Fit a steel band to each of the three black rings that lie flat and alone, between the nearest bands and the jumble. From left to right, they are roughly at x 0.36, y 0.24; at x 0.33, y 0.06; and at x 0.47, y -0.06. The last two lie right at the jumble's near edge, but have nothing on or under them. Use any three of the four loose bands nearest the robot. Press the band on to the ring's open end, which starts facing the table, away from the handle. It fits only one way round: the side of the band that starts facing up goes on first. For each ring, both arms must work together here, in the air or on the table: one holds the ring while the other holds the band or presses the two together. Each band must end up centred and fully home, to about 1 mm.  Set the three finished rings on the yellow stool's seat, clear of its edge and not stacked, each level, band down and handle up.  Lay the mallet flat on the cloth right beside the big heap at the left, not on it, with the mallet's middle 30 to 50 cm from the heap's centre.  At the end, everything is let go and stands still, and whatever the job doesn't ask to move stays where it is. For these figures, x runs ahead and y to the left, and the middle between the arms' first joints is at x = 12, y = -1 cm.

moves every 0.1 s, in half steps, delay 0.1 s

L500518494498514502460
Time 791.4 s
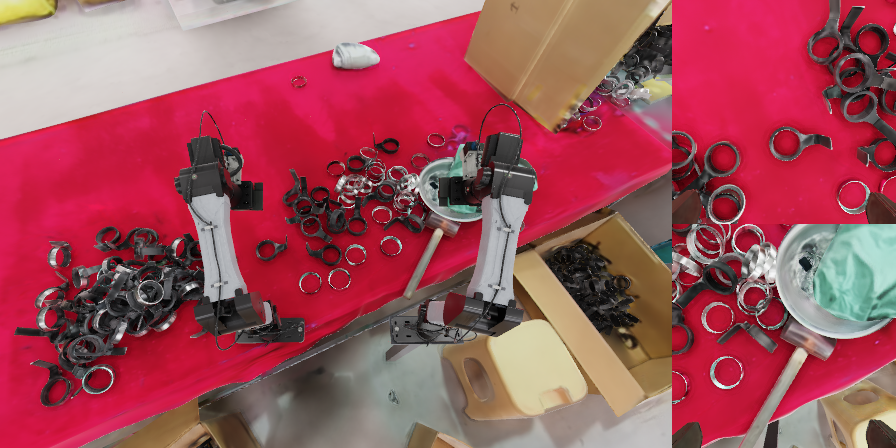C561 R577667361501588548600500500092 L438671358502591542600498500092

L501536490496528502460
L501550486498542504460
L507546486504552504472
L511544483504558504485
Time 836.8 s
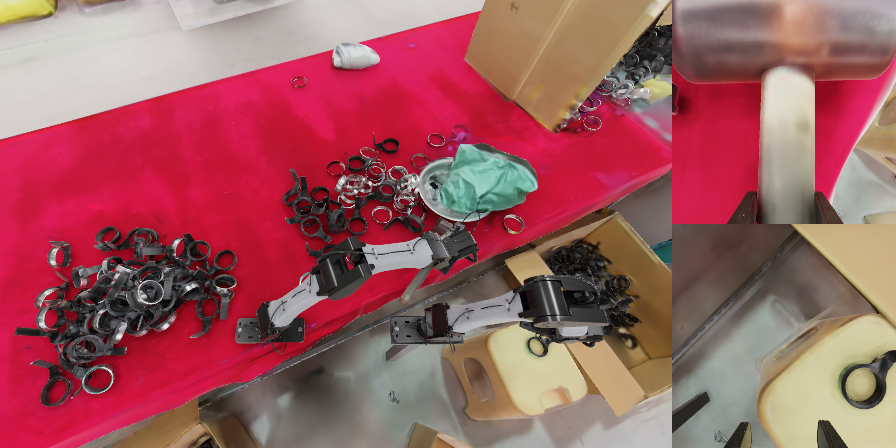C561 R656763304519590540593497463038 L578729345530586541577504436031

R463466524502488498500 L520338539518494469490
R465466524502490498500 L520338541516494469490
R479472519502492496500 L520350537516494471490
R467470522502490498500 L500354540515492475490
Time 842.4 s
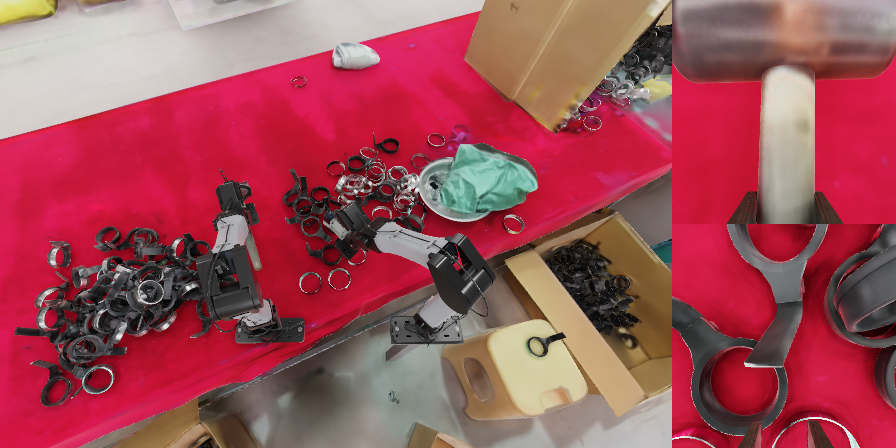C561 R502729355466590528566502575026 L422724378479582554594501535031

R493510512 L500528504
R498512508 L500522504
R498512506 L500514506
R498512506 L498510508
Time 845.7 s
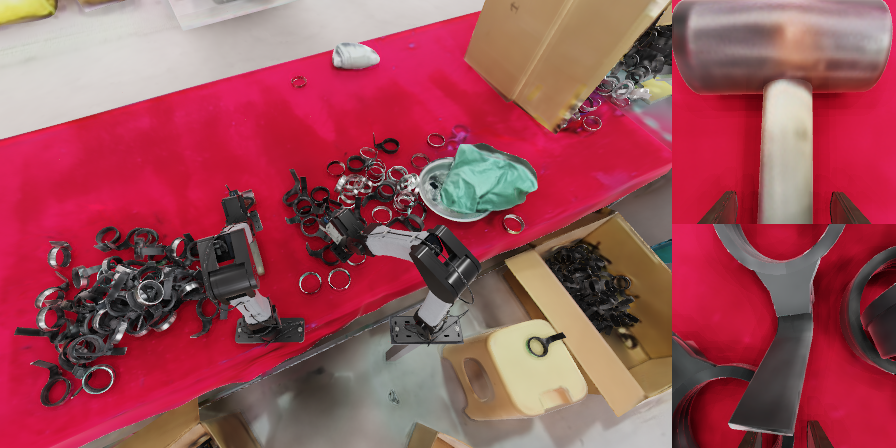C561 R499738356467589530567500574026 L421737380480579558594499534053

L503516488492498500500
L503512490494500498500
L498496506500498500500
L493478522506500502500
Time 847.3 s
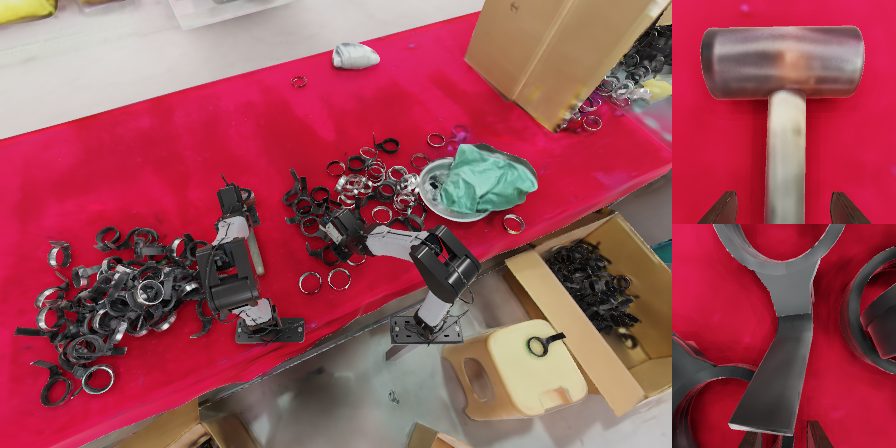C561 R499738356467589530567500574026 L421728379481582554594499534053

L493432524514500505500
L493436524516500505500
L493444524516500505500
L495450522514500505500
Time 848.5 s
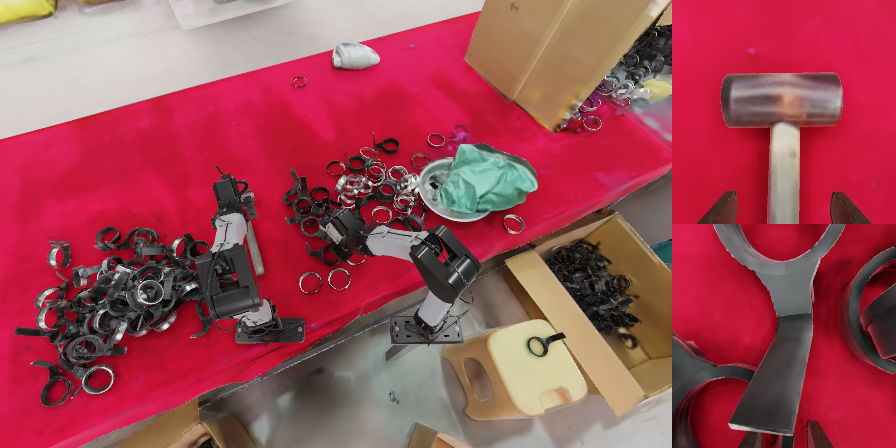C561 R499738356467589530567500574026 L420719382479577560594499534053

hold
R498500500500500500474
R498500500500500500474
R500500502500500500492
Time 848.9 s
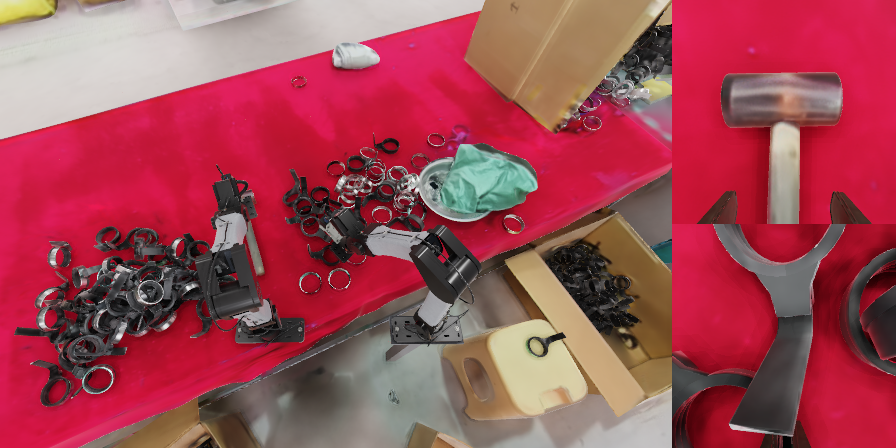C561 R499738356466589530567500574008 L420719382479577560594499534053

R502504500500500498493
R502502500500500498493
hold
hold
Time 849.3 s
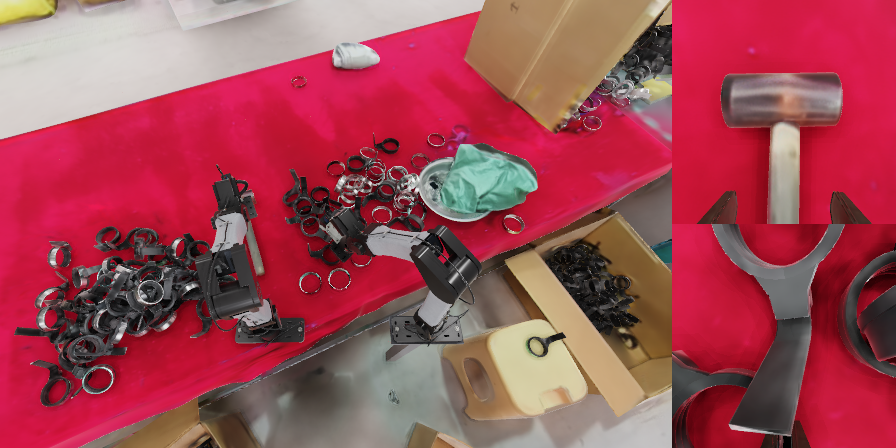C561 R499738357466589531567500574008 L420719382479577560594499534053

R504494494 L520500499498512506460
R506486492 L542498498497524510460
R511478489 L562494495495538516468
R511470489 L573490490495546520485
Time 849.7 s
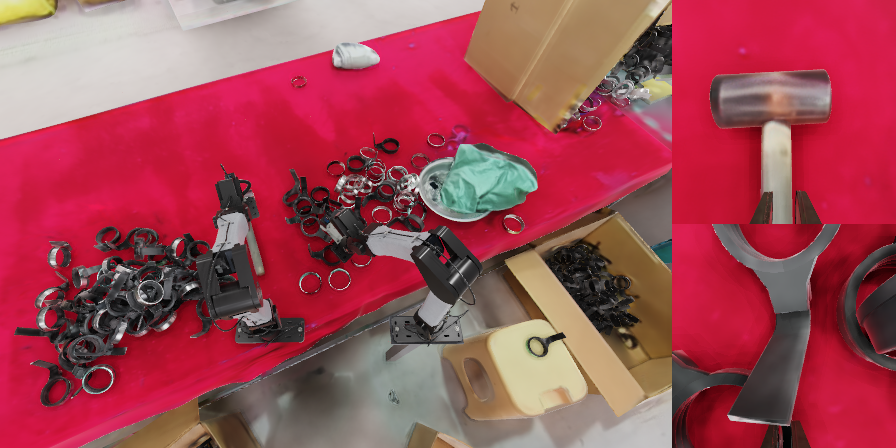C561 R500737356467589530567499574008 L423718383481577560596501529007

R511470489 L577492484495550522500
R511474487502500502493 L577496478493552524500
R517474489 L578502468493552524500
R523472487 L576506462491554524500
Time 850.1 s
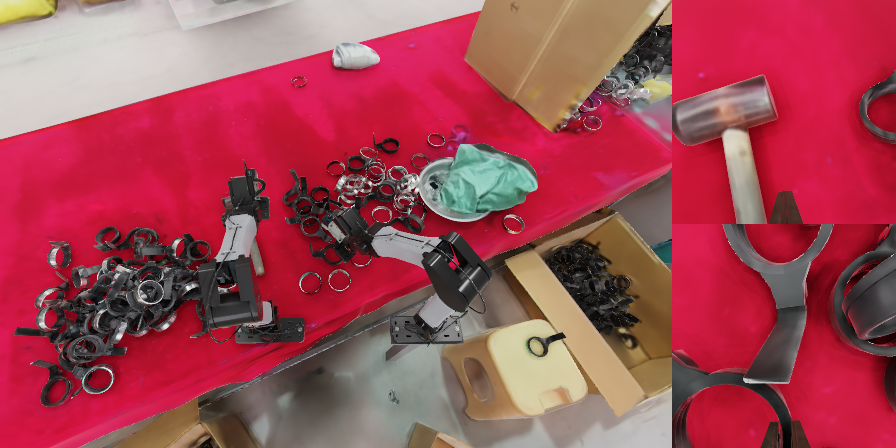C561 R501732354466589532567499574008 L435713383488576564599512505000

R529468487 L574506458493554524500
R533466490 L572504458493554524500
R538468496500500500493 L570504454495554524500
R542472500500502500493 L571504452495554524500
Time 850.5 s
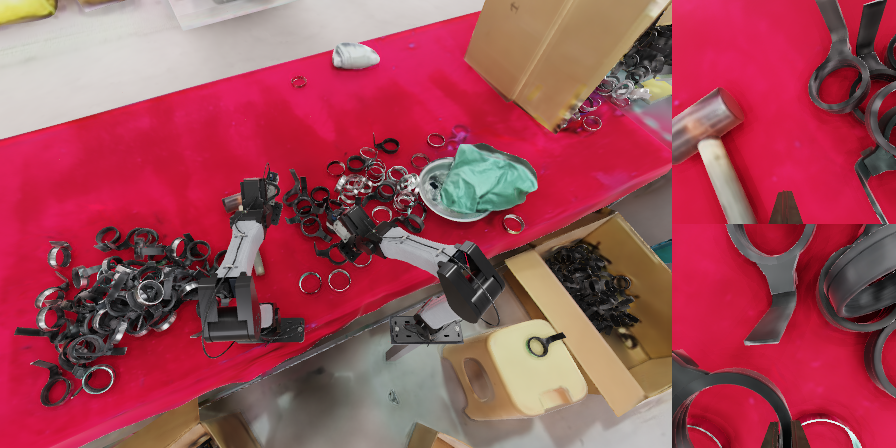C561 R506727353467589532568499573008 L446710379495576565595524480000

R546480504498506500493 L569502447495554522500
R546486508498508502493 L567502447495554522500
R546496510498510502493 L563502445497554522500
R546502508496512500493 L563500445499556522500
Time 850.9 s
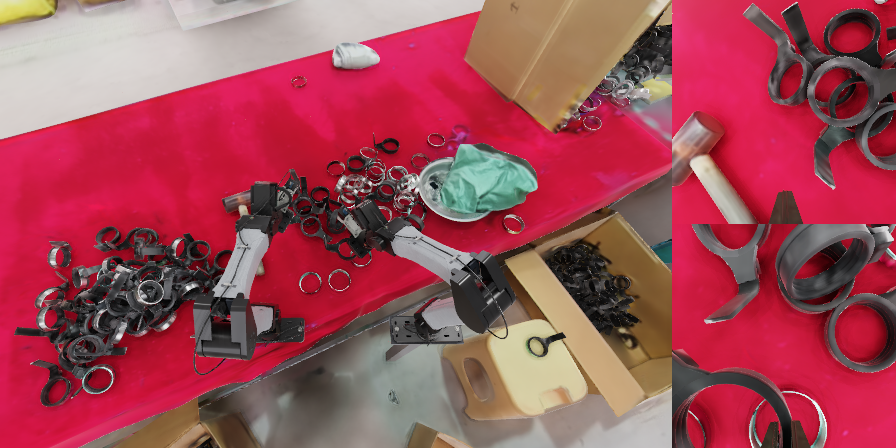C561 R514723355470588535573498569008 L456706372503576565583534456000

R536520504496508500493 L561500443499556522500
R526532501496506500493 L559500443499556522500
R514526499 L557500443501556522500
R504514498 L555498445503556520500
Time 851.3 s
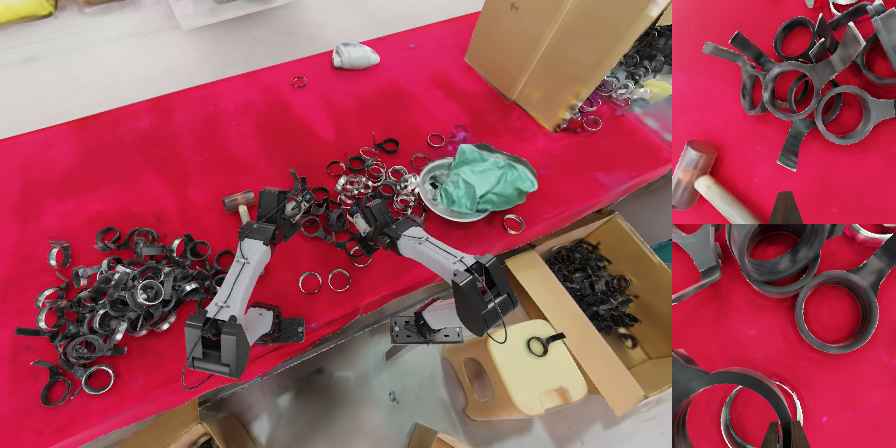C561 R520725356473589536577498564008 L464702365511576564564544437000

R500508498 L551496447503556520500
R498508498 L551498447503556520500
R498508498 L551498450505558520500
R498506498 L550494452507558518500
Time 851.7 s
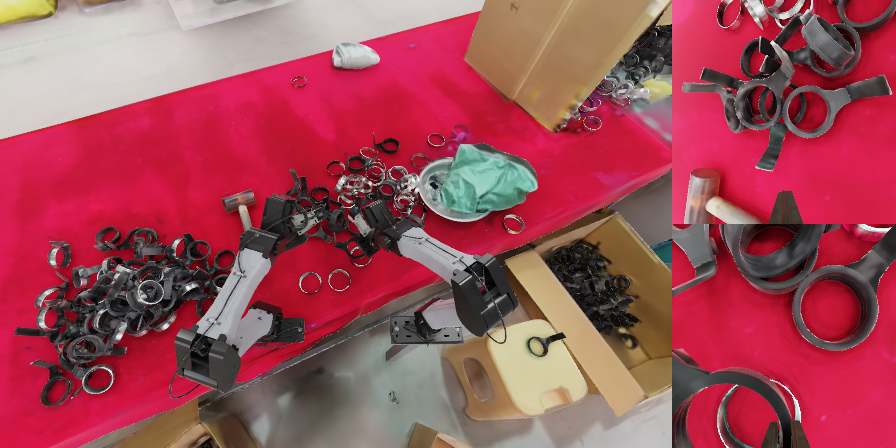C561 R520726356473589536577498563008 L471700357519577561541551424000

R500508498 L548496454509556518500
R500506498 L548496456509556518500
R500506498 L548502458511556519500
R498504498 L548508460509556518500
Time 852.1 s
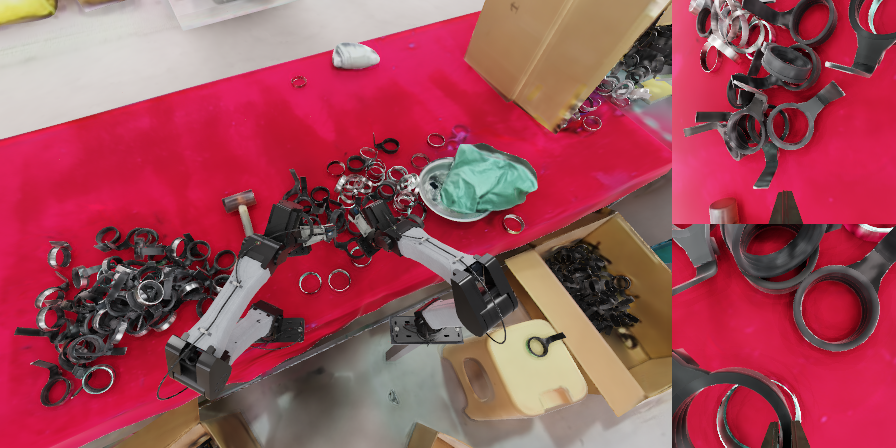C561 R520726356472589536577498564008 L478698350527576559514558419000

L548516462509556516500
L548526462509556518500
L550538462509556518500
L552550463509556518500
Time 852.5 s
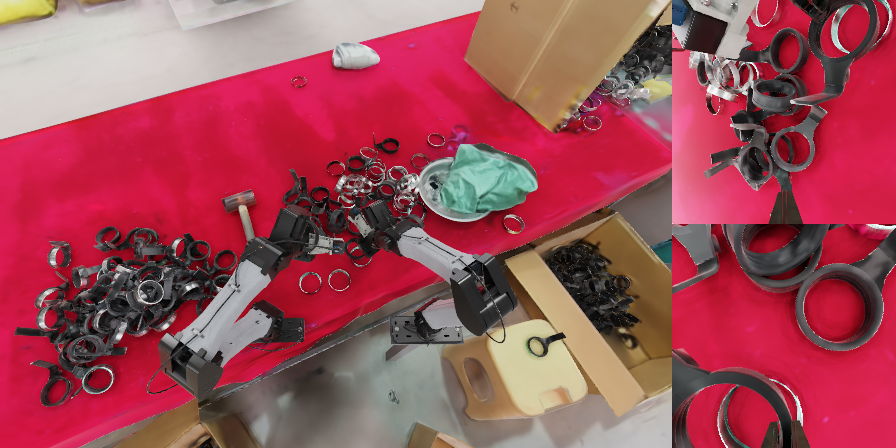C561 R520727356472589535577499564008 L485697346536574557487564424000

L550562464507556520500
L552566465507556520500
L554574467507556520500
L554580467507554520500
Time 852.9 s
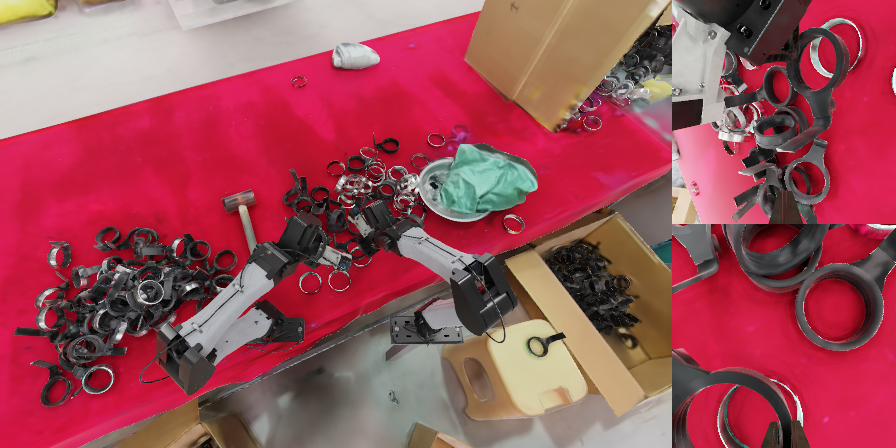C561 R520727356472589535577499564008 L493700344544572553464569437000

L536572470501540518500
L525572475497530514500
L521570483496522508500
L519572485496518508500
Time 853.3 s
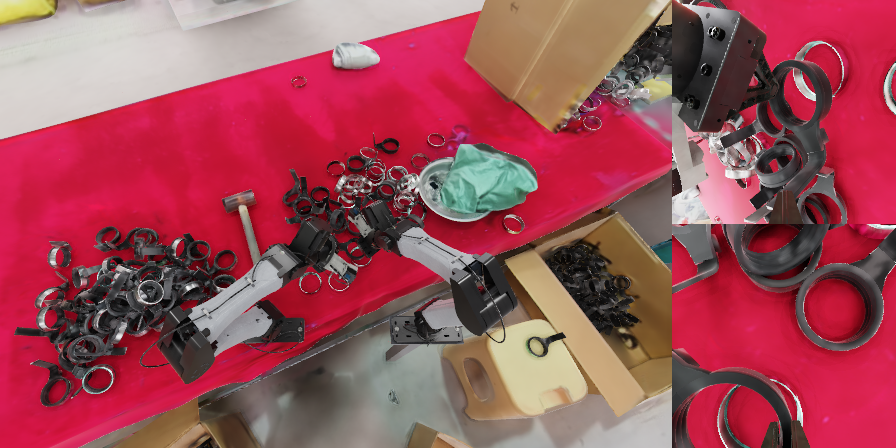C561 R520727356472589535577499564008 L500708343548573549449568448000

L515572481492516508500
L509558478492512508500
L505552480492510506500
L505550482492508504500
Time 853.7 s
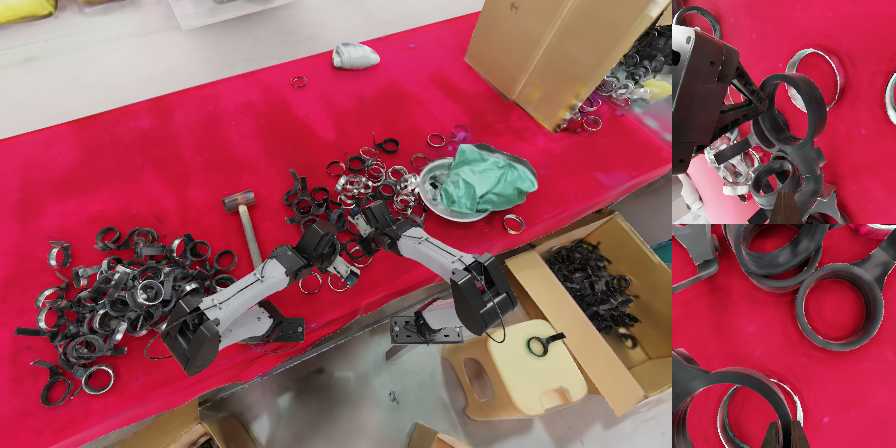C561 R520727356472589535577499564008 L503713343549573548445568451000

L503552484492508504500
L501554482490508505500
L501552482490508505500
L503552482490506503500
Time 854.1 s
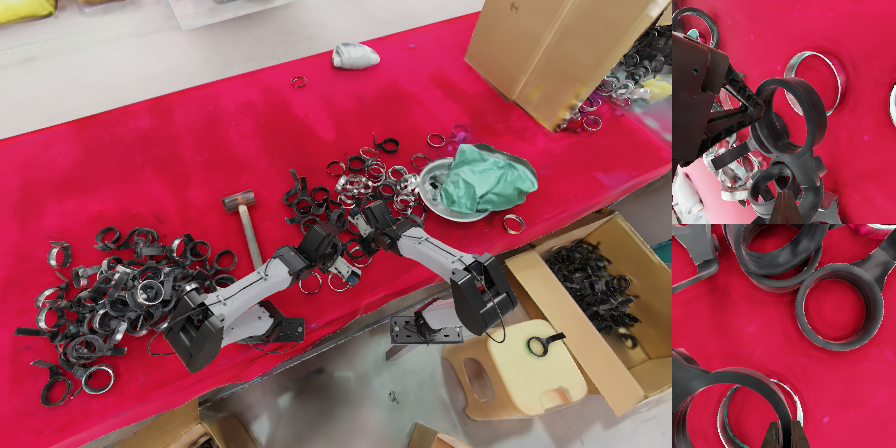C561 R520727356472589535577499564008 L504715344549573548445568451000

L501548480492506504500
L497542478490506503500
L497538478490506503500
L497536480492506504500
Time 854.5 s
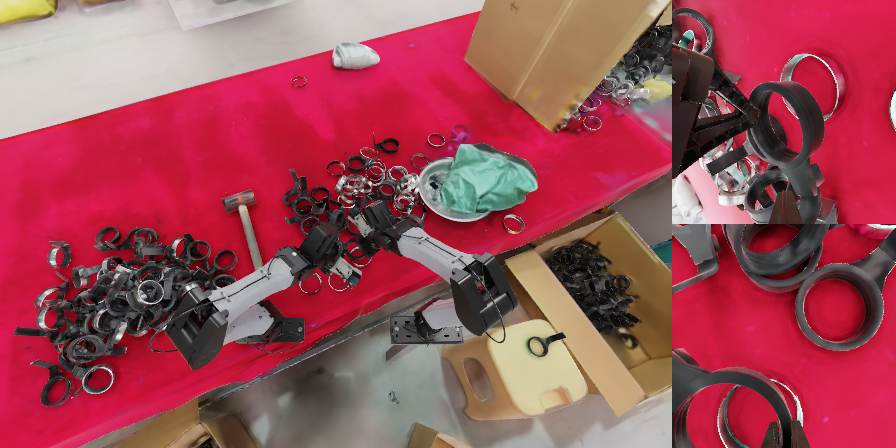C561 R520727356472589535577499564008 L504717344549573547445568452000

L497536480492506504500
L497536478492506504500
L497528482492506504500
L501514488494504502500
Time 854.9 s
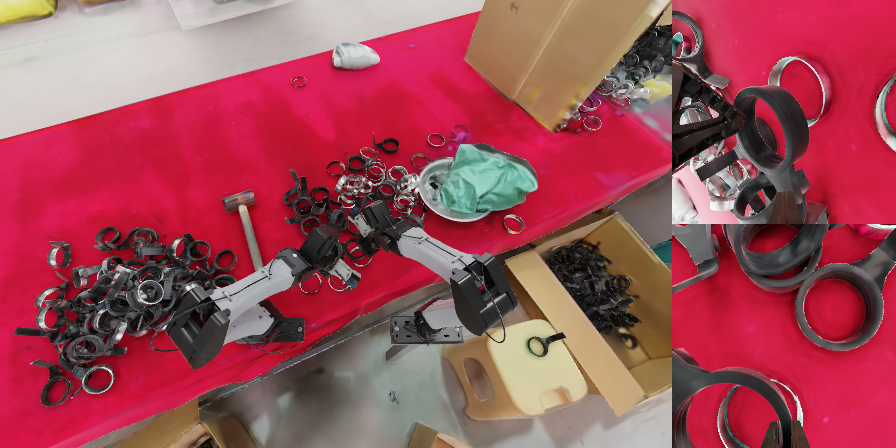C561 R520727356472589535577499564008 L504720343548575545444566451000

L502506494
L500504496
L498502496
L498502498
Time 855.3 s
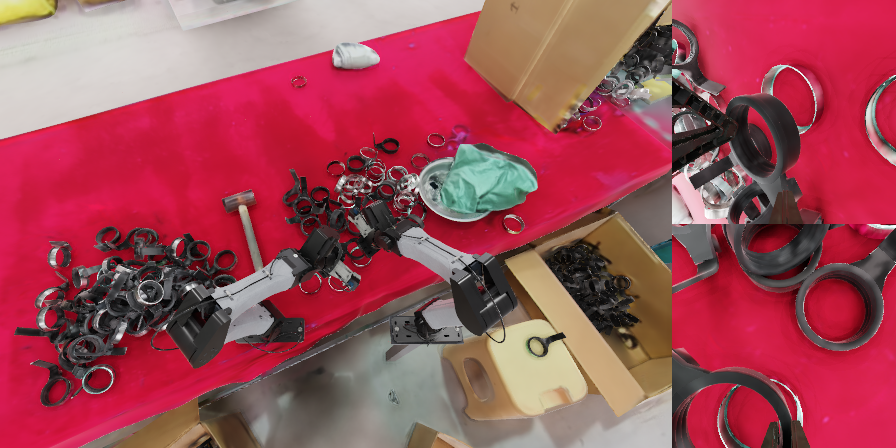C561 R520727356472589535577499564008 L504721342549576543443565450000

hold
hold
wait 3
R510506499498500498493 L508506502
R520510497498500494493 L516512505
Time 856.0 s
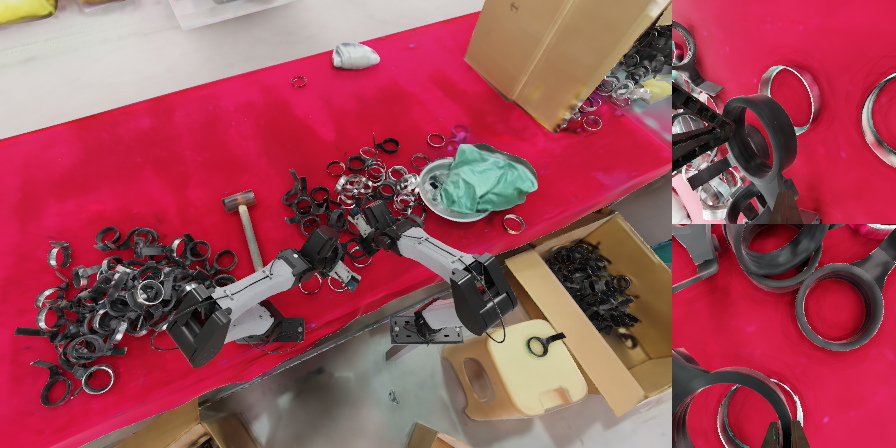C561 R520727356472589535577499564008 L504722342549576543442565450000

R526516493496500492493 L520520507
R528518491497498490493 L518522507
R522522493496498492493 L516522509
R516526493498498494493 L515520511502494500500
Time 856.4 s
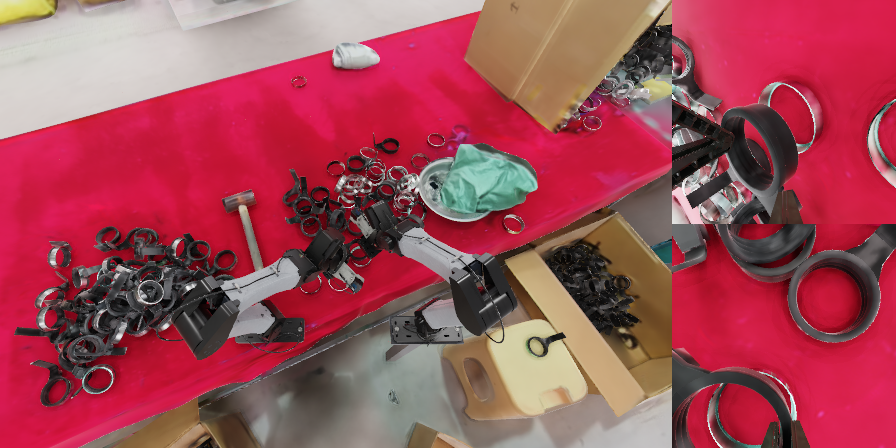C561 R522728356474590534577498564008 L508725342550576541441565452000

R510532495 L515520513502492500500
R508532498 L515520513500492500500
R508522500 L507516512500492500500
R508520498 L505514510500492500500
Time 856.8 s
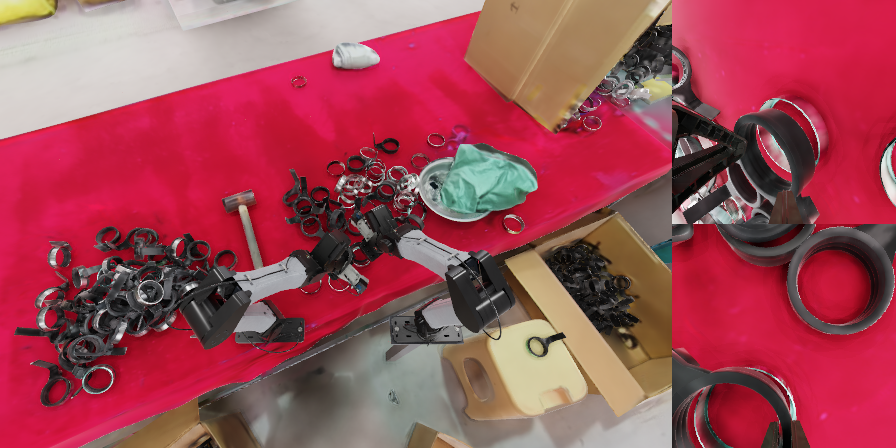C561 R523733355475591533577498564008 L511728342551576541441565453000

R506518500 L505512510502492500500
R506522500 L505514510500492500500
R508518498 L501510510500492500500
R508510498 L499512510500492500500
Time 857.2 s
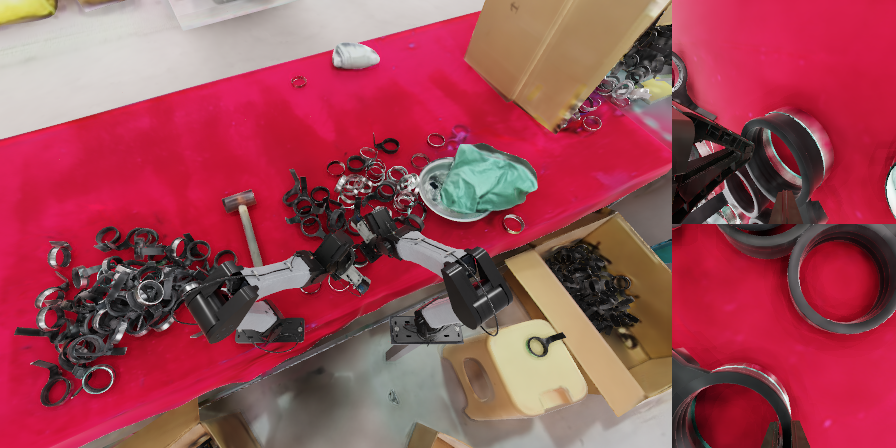C561 R523736355475591533577498564008 L513730342550576541441565452000

R506504500 L501514510502492500500
R506502502 L500518508502492500500
R506502502 L498512508500492500500
R506502502 L496506508500492500500
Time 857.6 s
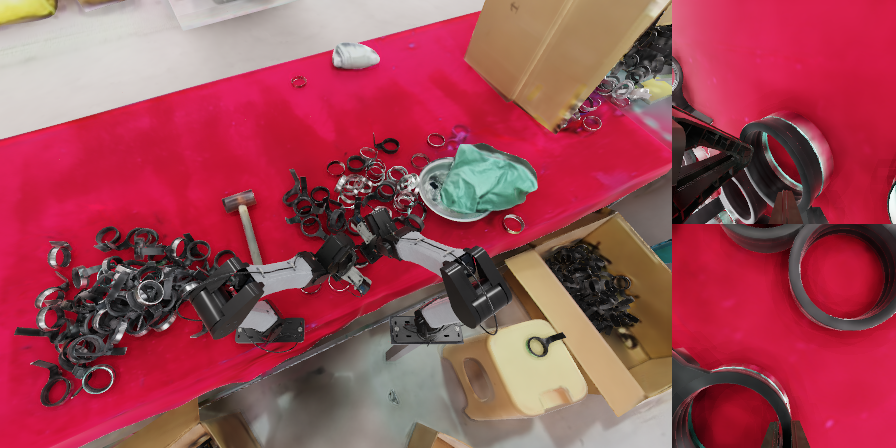C561 R523736355475591533577498564008 L513732343551576541441565453000

R504502502 L497502510500492500500
L497500510502492500500
L497500510502492500500
L497498510502492500500
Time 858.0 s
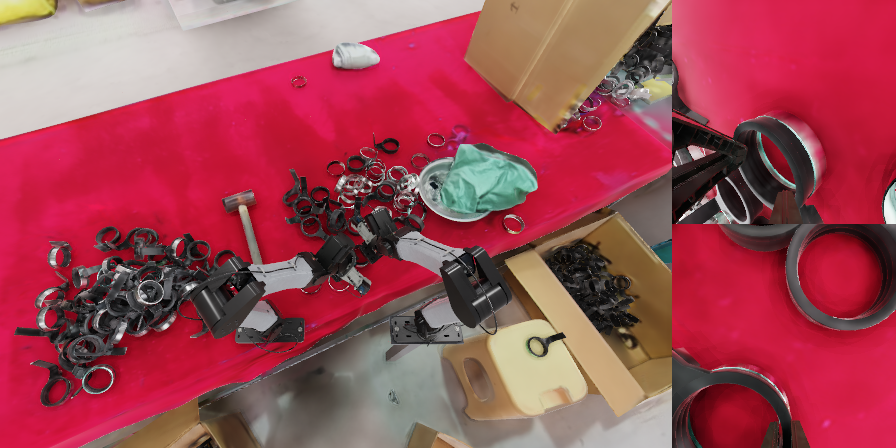C561 R524737355476591533576497564008 L513733343550576541441565452000

L498500508500494500500
L500500506
L500498504
L502496504
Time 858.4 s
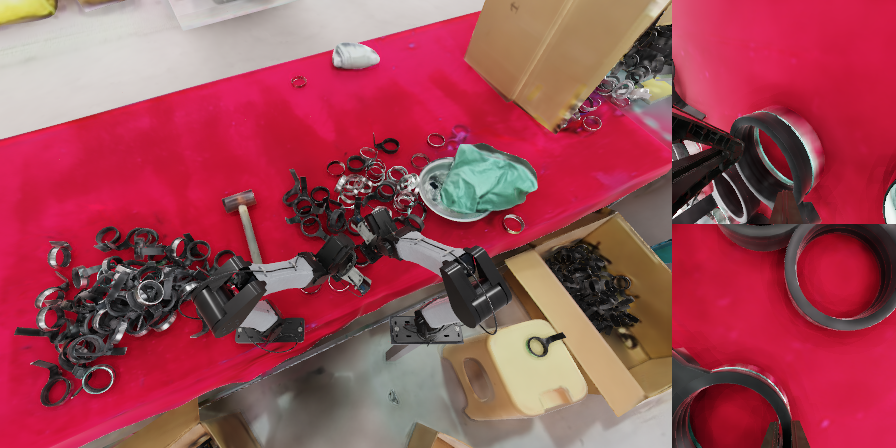C561 R524737355476591533576497564008 L513733343549576542442564450000

L502496504
L502496504
L502496504
L502496502
L502496502
L502496502
L504496502
L504496500
L504496500
L502496502
L502496502
L504496500
L504496500
L504496502
L502496502
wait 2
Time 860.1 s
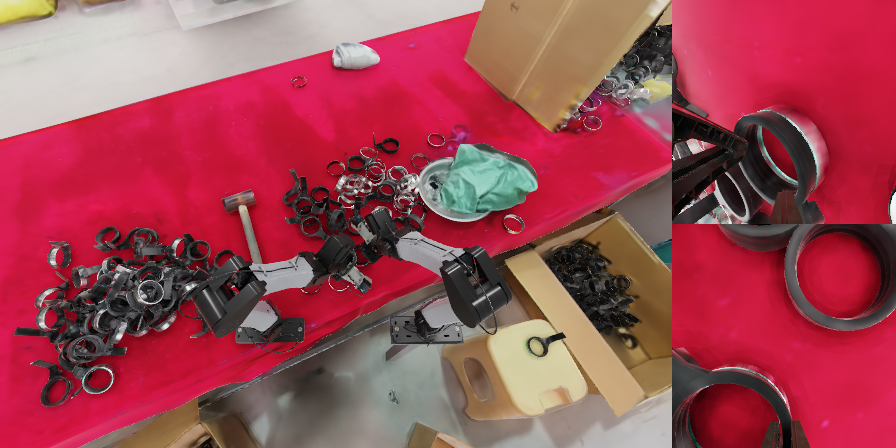C561 R524737355476591533576497564008 L513733343549576543442565450000

hold
R500500498 L502504500
L502510500
L502516500
L498522498
R502502498 L492528494
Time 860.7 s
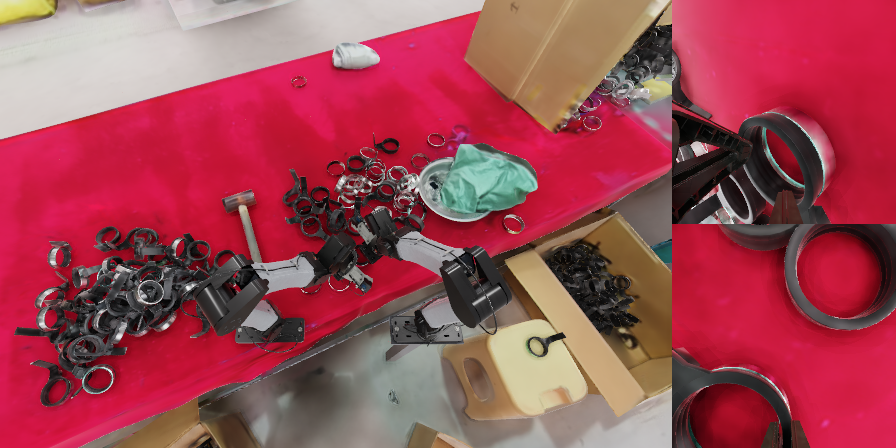C561 R524737355476591533576497564008 L514733344550575544443566451000

R502506498 L489532487
R502510496 L483536483
R504514494 L477544481496500506500
R504520492 L473546479496500508500
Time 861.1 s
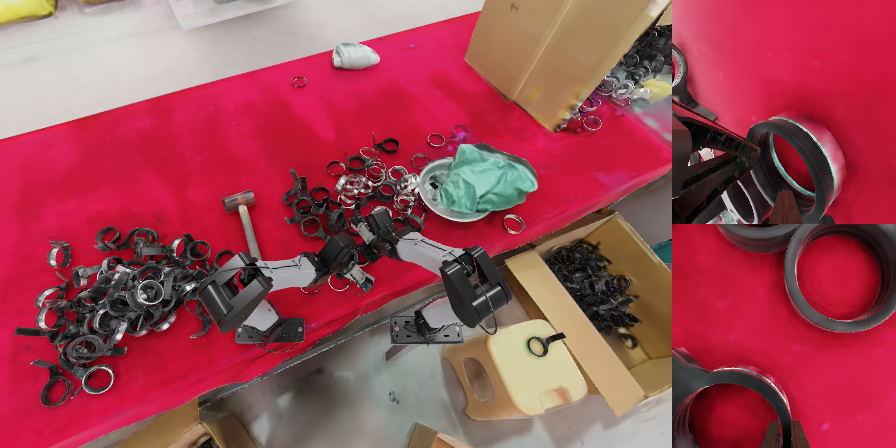C561 R524737355475591534576496564008 L515733345551573545445568452000

R506524490 L473544479494500508500
R507524488494500498493 L475538481494500508500
R509522488492500498493 L479532483496500508500
R506516490494500498493 L479530483496500506500
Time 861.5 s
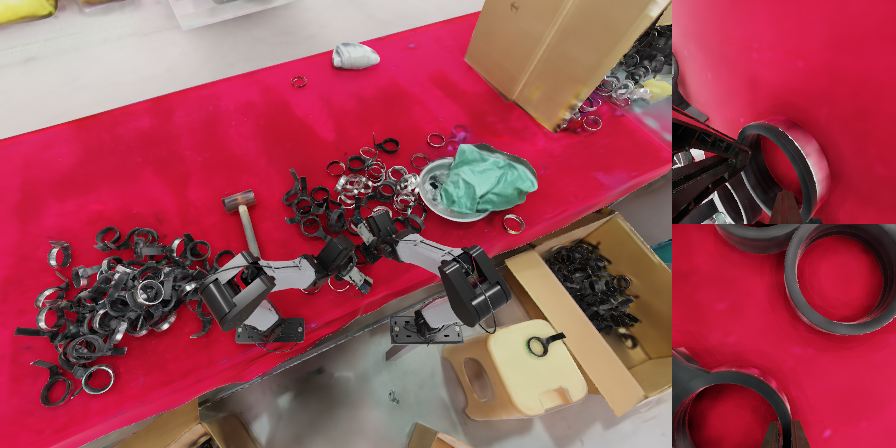C561 R524738355474590536576497564008 L514736345551573545444568452000

R506516490494500496493 L479528485496500506500
R506516490494498496493 L479530483494500508500
R506516490494498496493 L481528483494500508500
R506516490494500496493 L485522487496500506500
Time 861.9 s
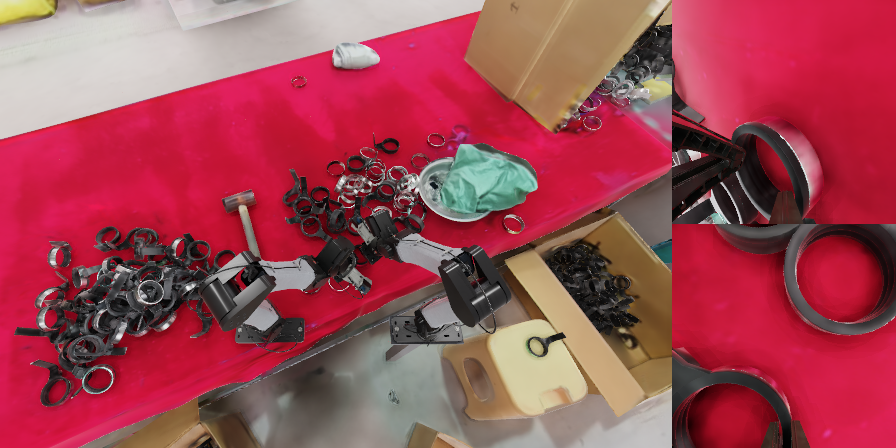C561 R524738355474590535576497564008 L514736344551574545444568452000

R506516490494500496493 L485522489496500506500
R506516490494500496493 L485522489496500506500
R506516490494498496493 L485520487496500508500
R506516490494500496493 L485522487494500508500
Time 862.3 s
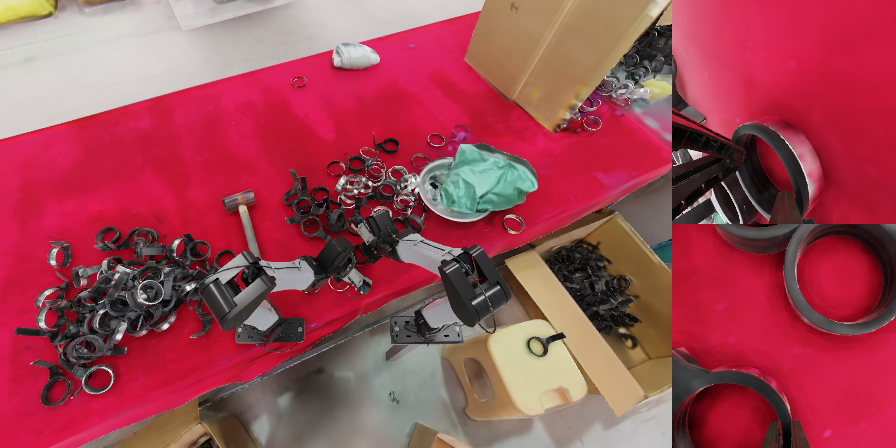C561 R524738355474590535576497564008 L514736344552573545445569453000

R506516490494500496493 L485520489494500508500
R502508496496498498493 L492490494498500502500
R498500504498498498493 L500460498502500498500
R498500504 L502458500
R493454512502500500493 L494426496506500494500
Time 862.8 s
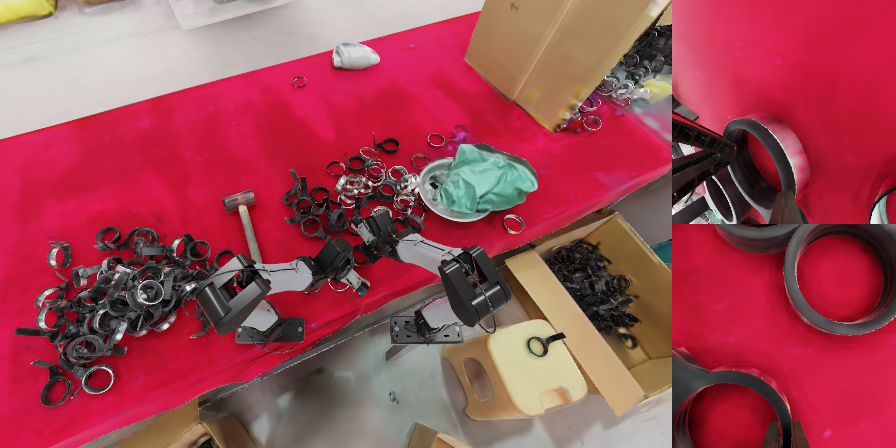C561 R524738355474590535576497564008 L512736342549576543443565451000

R491410518504500502493 L487388489508500490500
R493382524510502505493 L494376494513500485500
R496366530518504509493 L506388502515498481500
R507378520516506509493 L504416500511498487500
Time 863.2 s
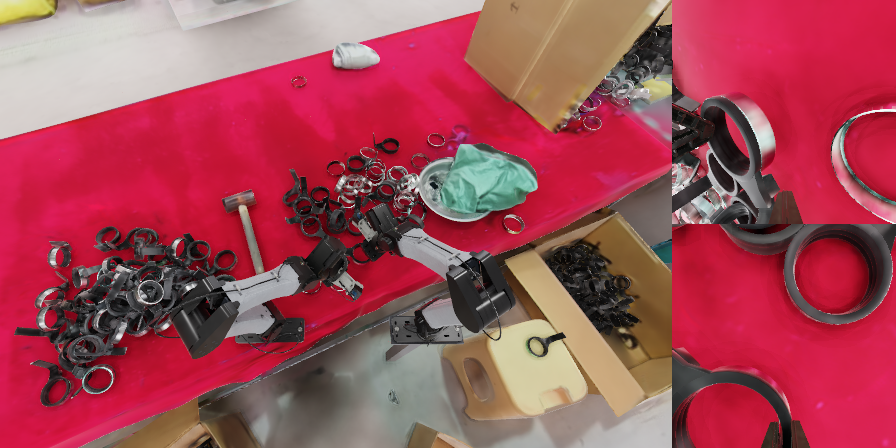C561 R525730354476592532577498564008 L506728337548577542441563450000

R533408512512516507493 L506434500508498490500
R554428507510522506493 L514438509511498489500
R570442502508528504493 L515442511511496489500
R574454500508530504493 L513446511509496488500
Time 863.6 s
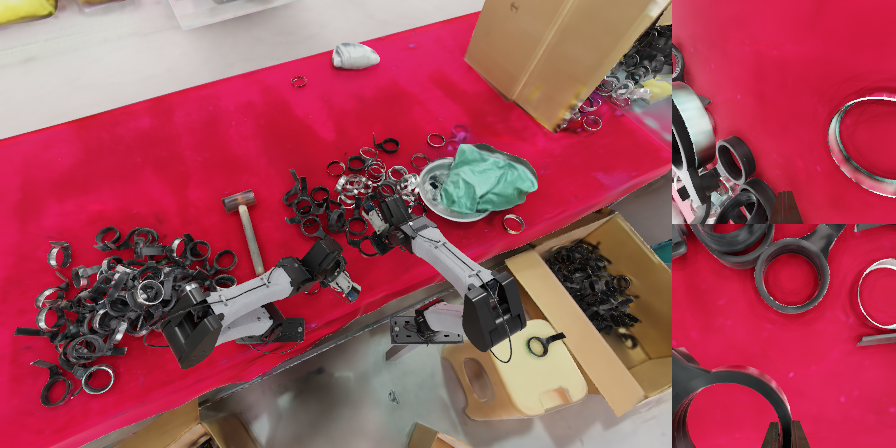C561 R532719354478591536582497557008 L504724335548577542441563450000

R576468496508530504493 L513446513509496488500
R579482490506530504493 L513446513509496488500
R581494480502530502493 L513448513509496488500
R581498478500528502493 L515448513509496488500
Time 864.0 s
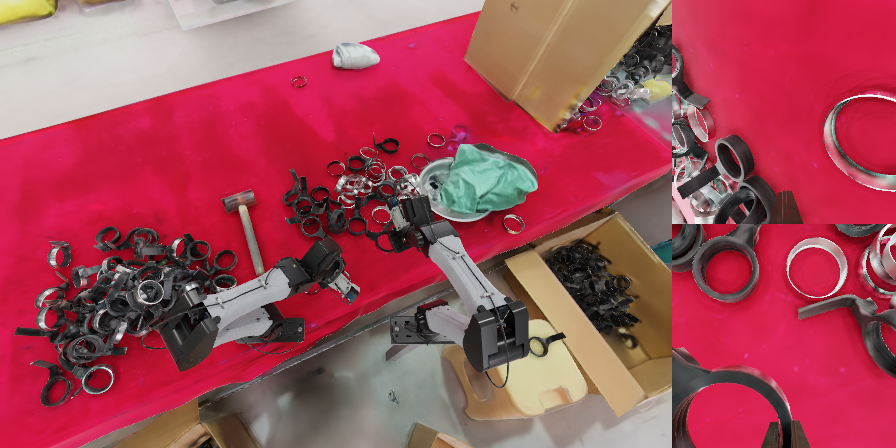C561 R546714354485589543592497540008 L503724334547578541440563450000

R579496480500526502493 L515448513509496488500
R577498478500524502493 L513448513509496488500
R573500476500522504493 L513448511509496488500
R569502473500520504493 L513448511509496488500
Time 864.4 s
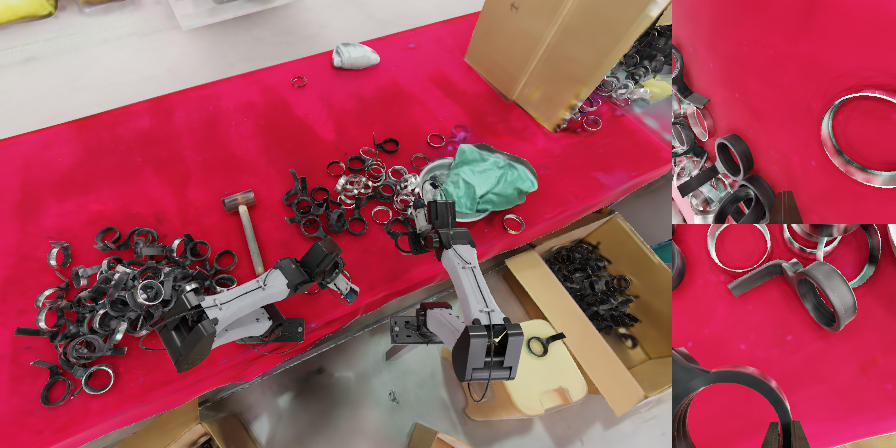C561 R562715352494589545598497519008 L503723334547578541440563450000

R566504471500520504493 L513448511509496488500
R566506469500520504493 L513448513511496489500
R566508469502520504493 L513448513511496489500
R564510467502518504493 L513450511509496488500
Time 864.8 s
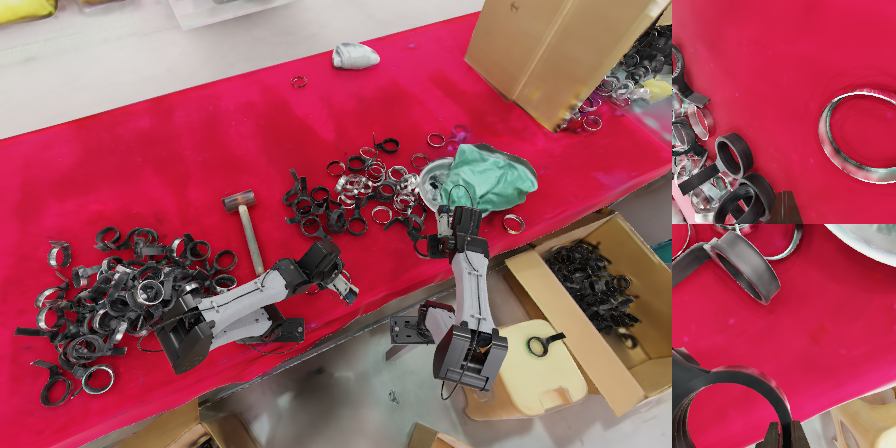C561 R577716347502589545600497500008 L502722333547578541440563450000

R560512465502518502493 L511452511509494488500
R560510467502518502493 L511450511509494488500
R560512465504518502493 L512452509509496488500
R560514467504516502493 L512454509508496490500
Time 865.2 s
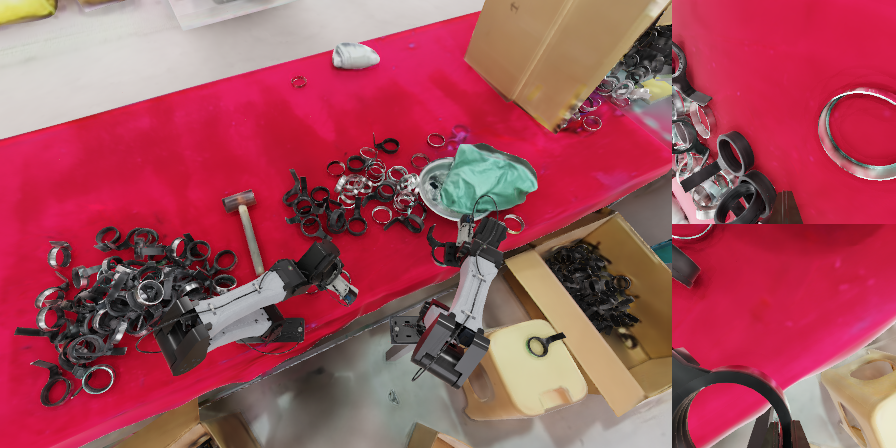C561 R590719340509590543598498482008 L502722333548577542441563450000

R558518467504516502493 L512454509508496490500
R556522465502514502493 L510454508506494490500
R554524463502516502493 L509452510507494488500
R552524461504516502493 L511452511509496488500
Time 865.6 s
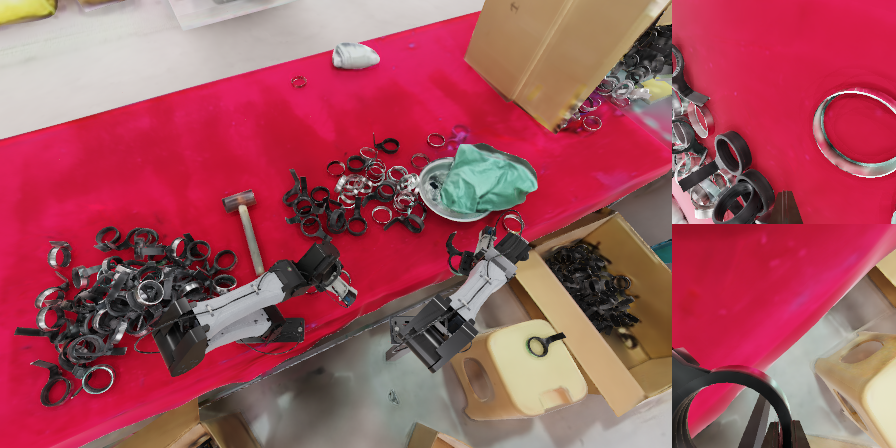C561 R602723333516590540594498466008 L501722332547578542440563450000

R550526460504514502493 L511450511509496488500
R550528458504514502493 L510452508508496490500
R548528460504514502493 L512452509508496490500
R546528458504514502493 L511452511509496488500
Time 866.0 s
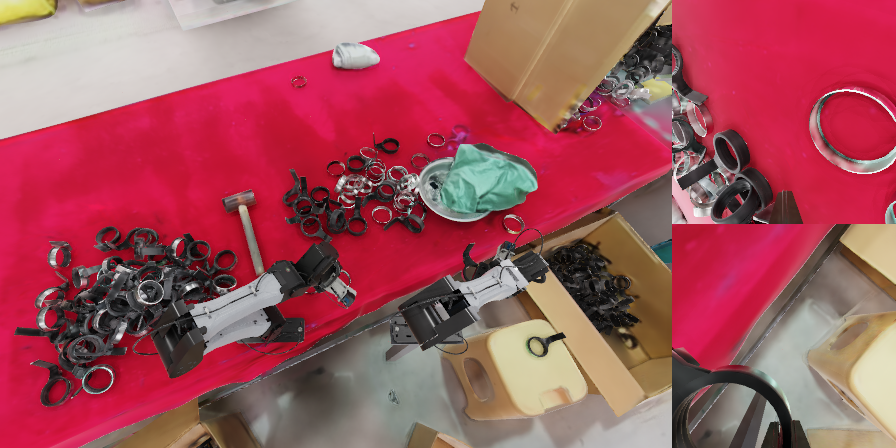C561 R613728324522590537588499452008 L500721331547578541440562450000

R548530458504514502493 L511452511509494488500
R546530460504514502493 L511452511509494488500
R546530460504516502493 L510454508506494490500
R548530458504516500493 L510454508506496490500
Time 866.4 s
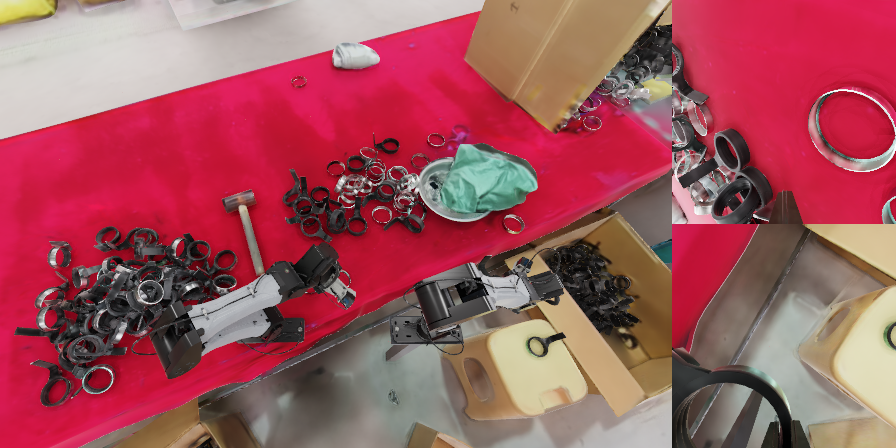C561 R623734315527591533580499440008 L500721330546578542440562449000

R548530458502516500493 L512452509509496488500
R550528458502518502493 L513450511509496486500
R554526459504518502493 L512452509509496488500
R562520457504520498493 L510454508506496490500
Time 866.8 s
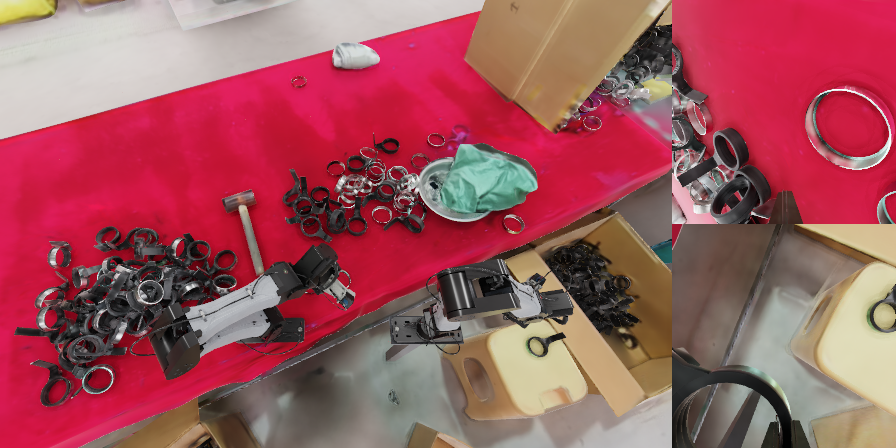C561 R630741306529591529571500430008 L499721330546578542441562449000

R574512456502520494493 L510454508508496490500
R578510456502522494493 L512452509509494488500
R578512454502522494493 L512452509509494488500
R577516450500524496493 L510454508509494488500
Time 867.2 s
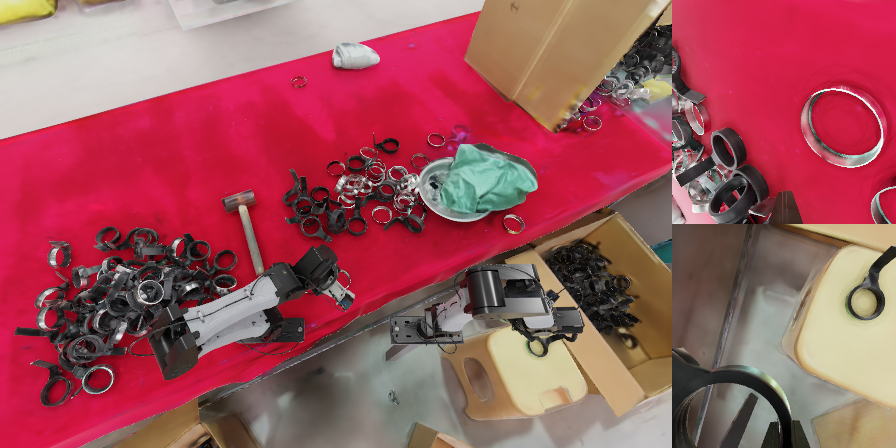C561 R639747298532591525562500422008 L499721329546579542440562449000

R577516448500526496493 L508454508509494488500
R577516448500526496493 L508454508507496488500
R579516448500528496493 L508458508506496490500
R579518446500528496493 L510458508506496490500
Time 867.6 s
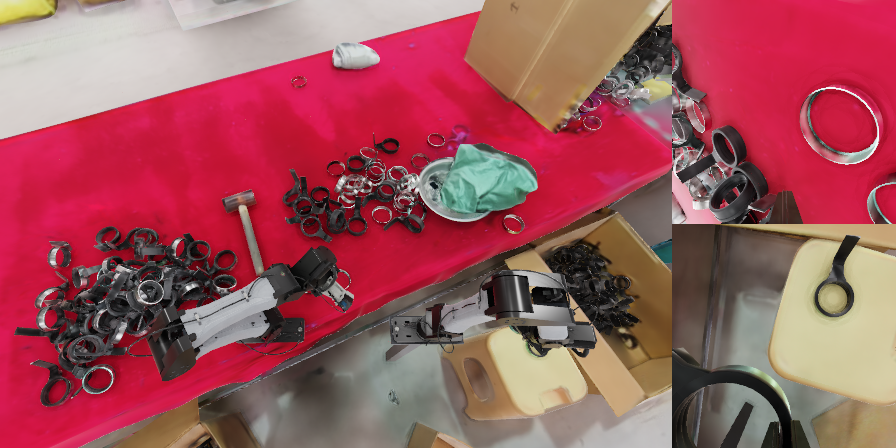C561 R649752289535592520550500414008 L498720328546578542441562449000

R577518446500528496493 L510456506506496490500
R577520444500528496493 L510456506507496488500
R577520444498528496493 L510454506509494488500
R577520444498528496493 L510454508509494488500
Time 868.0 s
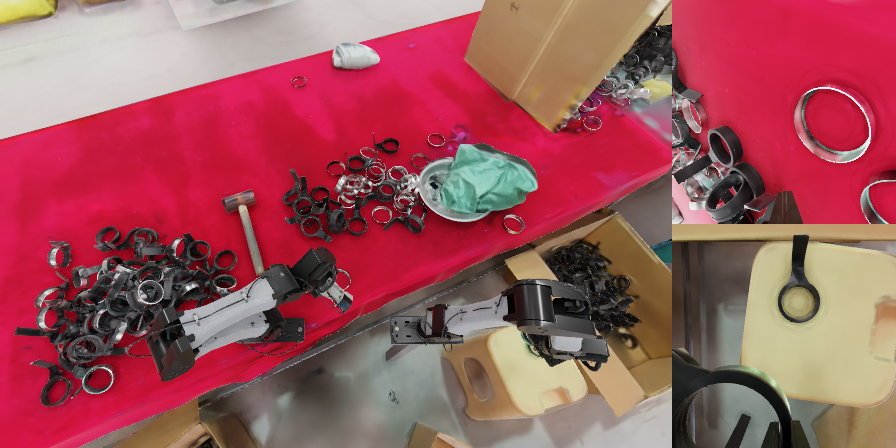C561 R659758281537592514537499407008 L497720327545579542440561449000

R577520444498528496493 L508456508506494490500
R579520442500530496493 L508458508506494490500
R577520442500530496493 L510456506507496488500
R577522440498530496493 L510454506509496488500
